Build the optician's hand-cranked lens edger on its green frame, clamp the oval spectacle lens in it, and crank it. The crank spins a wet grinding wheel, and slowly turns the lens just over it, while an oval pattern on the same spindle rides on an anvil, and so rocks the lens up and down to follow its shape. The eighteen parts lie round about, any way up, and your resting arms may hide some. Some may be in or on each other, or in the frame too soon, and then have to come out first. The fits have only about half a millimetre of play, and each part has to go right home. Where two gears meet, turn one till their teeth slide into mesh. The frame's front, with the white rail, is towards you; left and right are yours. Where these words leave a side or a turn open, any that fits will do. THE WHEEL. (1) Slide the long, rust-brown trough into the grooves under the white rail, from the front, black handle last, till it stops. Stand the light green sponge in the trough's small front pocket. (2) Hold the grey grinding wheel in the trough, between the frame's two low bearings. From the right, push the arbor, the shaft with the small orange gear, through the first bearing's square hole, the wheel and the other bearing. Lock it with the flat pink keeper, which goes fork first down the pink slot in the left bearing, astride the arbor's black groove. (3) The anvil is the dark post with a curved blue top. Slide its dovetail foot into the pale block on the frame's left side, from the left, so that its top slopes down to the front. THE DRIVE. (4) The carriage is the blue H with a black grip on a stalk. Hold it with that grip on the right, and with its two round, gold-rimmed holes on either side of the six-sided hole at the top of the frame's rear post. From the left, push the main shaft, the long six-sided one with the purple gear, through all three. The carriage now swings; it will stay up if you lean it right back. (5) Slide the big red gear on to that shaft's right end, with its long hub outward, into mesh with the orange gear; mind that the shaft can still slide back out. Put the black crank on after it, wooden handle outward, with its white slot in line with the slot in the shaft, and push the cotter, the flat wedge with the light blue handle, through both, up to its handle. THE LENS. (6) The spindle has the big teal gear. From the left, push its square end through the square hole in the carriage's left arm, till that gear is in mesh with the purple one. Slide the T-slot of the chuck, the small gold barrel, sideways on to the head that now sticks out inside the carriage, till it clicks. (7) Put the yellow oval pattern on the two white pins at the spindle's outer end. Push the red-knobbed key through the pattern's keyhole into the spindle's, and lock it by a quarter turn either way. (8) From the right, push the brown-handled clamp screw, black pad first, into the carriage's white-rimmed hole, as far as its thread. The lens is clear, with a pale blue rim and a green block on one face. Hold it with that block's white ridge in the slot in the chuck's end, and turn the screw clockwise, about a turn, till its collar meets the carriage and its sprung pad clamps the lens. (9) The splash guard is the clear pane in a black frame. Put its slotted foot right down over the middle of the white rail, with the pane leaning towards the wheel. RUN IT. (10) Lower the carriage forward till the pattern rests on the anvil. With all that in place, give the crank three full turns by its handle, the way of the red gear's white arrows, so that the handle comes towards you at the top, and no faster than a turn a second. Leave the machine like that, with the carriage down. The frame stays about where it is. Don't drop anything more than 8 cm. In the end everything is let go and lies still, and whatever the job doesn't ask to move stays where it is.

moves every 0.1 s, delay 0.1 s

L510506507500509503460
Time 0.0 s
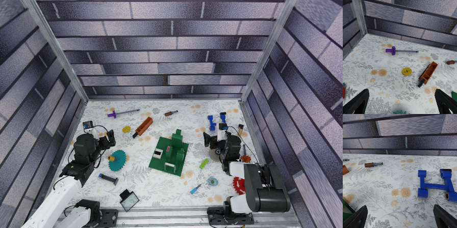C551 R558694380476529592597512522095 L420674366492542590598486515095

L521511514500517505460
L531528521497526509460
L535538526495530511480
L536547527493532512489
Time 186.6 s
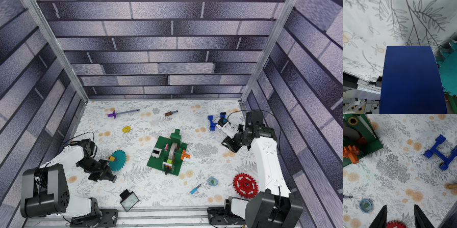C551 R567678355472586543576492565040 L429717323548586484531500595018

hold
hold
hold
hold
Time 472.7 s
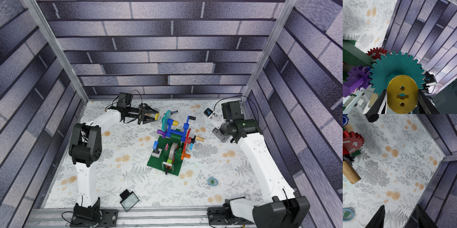C551 R560666364504582557571458556046 L487677392598514490517411542042

L505504494
L505504493500502498490
L503503494
L501501496
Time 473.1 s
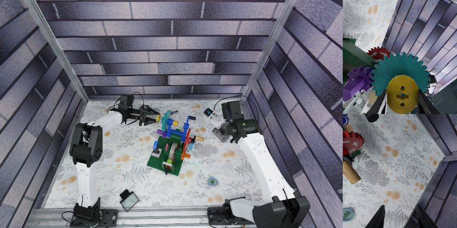C551 R560666364504582557571458556046 L489679391598513489517411543042

L500500497
L499500497
L499501496
L499501496
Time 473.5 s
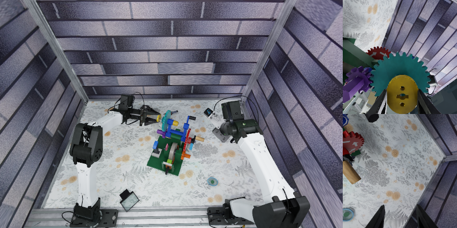C551 R560666364504582557571458556046 L489679391598513489517411543042

L499500496
L499498497
L500496498
L500496498
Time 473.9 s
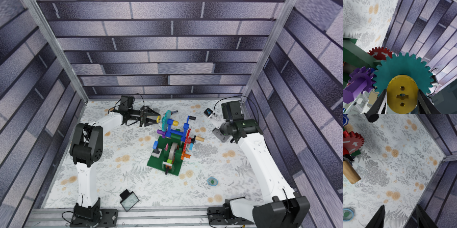C551 R560666364504582557571458556046 L489680391599513488516411542042

L500497499
L500497499
L499497499
L500498500
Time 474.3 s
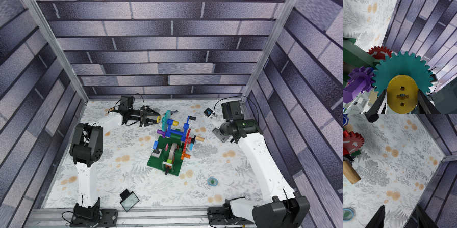C551 R560666364504582557571458556046 L489679391599512488516411542042

L500498500
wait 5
L502499498500501500490
L504498496500502499490
L505498495
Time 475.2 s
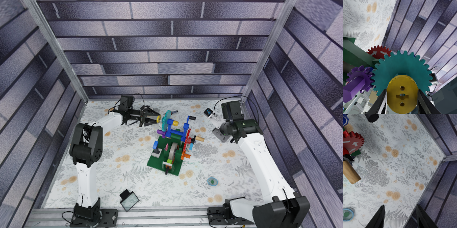C551 R560666364504582557571458556046 L489679390599512488516411542042

L506498494
L505499496
L503500498
hold
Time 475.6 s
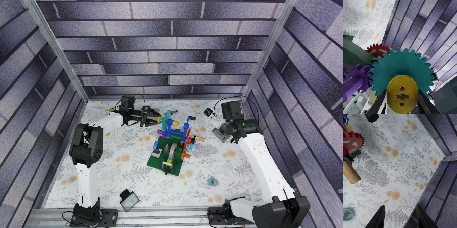C551 R560666364504582557571458556046 L490678389598511486516411542042

hold
hold
hold
hold
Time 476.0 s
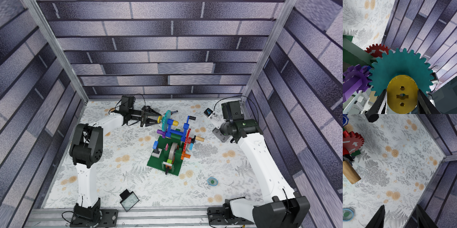C551 R560666364504582557571458556046 L490678389598511486516410541042

hold
hold
hold
L500502500
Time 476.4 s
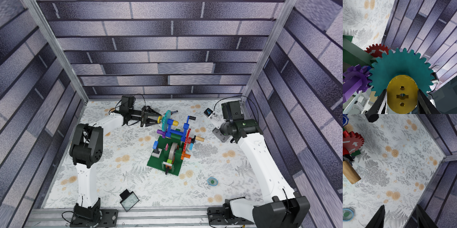C551 R560666364504582557571458556046 L490678389598511486516410541042

L499503500
L499503500
L500502500
L500502501
hold
L500502501
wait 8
L499502501
L499502501
L500502501
L500502501
L500502501
L499502501
L499502501
L500502501
L500502501
L500502501
hold
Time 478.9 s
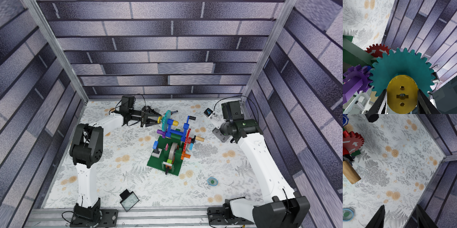C551 R560666364504582557571458556046 L490679389598511486516410541042

hold
hold
hold
hold
L500499501
L500499501
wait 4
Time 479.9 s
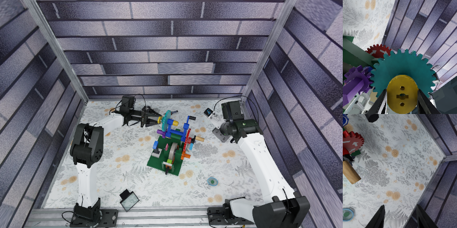C551 R560666364504582557571458556046 L490679389598511486516410541042

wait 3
L501499500
L501499501
L502499500
L502499500
L502500499
L503500499
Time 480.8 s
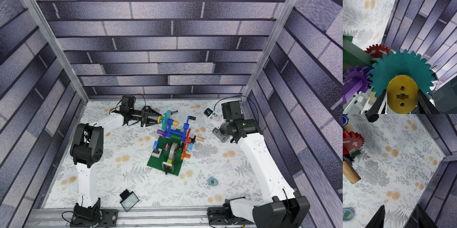C551 R560666364504582557571458556046 L490678389598511486516411542042

L504500499
L504500498
L505500498
L506500498
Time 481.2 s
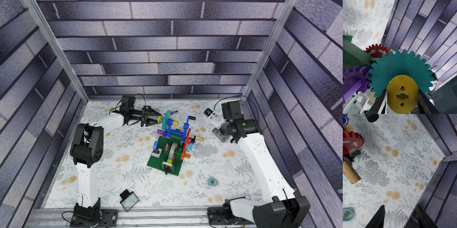C551 R560666364504582557571458556046 L491678390598511486516411542042

L507501497
L508501496
L509502495
L510503494
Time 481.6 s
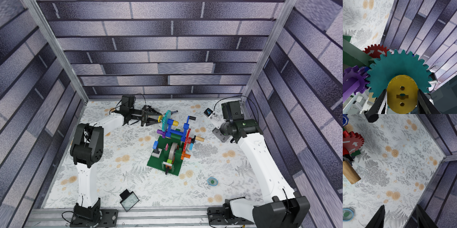C551 R560666364504582557571458556046 L491677390599510486515411542042

L511504492
L513504490501502501490
L512504490
L512503490
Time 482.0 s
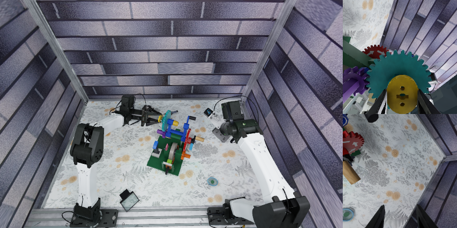C551 R560666364504582557571458556046 L491678390599510487515410542042

L512503490
L512503490
L512503490
L512503490
L500500500500500500490
hold
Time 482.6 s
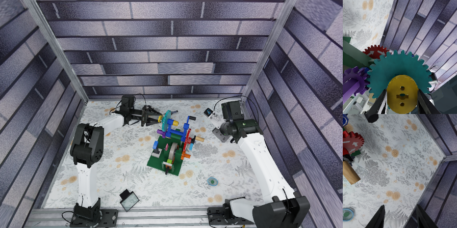C551 R560666364504582557571458556047 L491678390599510487515410541042

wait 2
L499500499
L497501500
L496501499
L496501499
L496502499
L496502499500501499490
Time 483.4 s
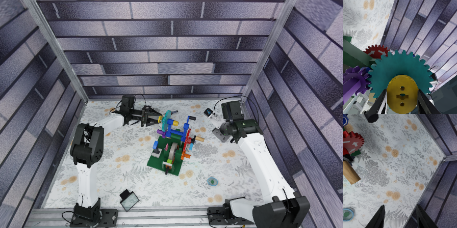C551 R560666364504582557571458556046 L491678390598511486515410542042

L496501499
L495502499
L495502499
L496502499
L496501499
